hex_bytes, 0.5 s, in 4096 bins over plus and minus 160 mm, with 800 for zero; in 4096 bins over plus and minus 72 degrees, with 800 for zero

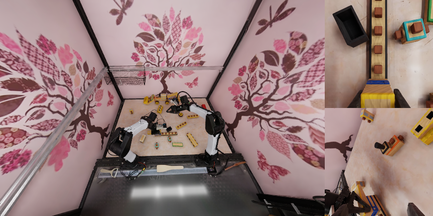R 70 708 547, -86 50 4, 47 77 43, 68. L -24 802 379, 50 87 3, 5 0 -100, 31. Camera 871, 0 77 64, 100 0 0

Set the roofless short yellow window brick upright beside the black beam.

80080080080080080045E8057F88138028028044F1
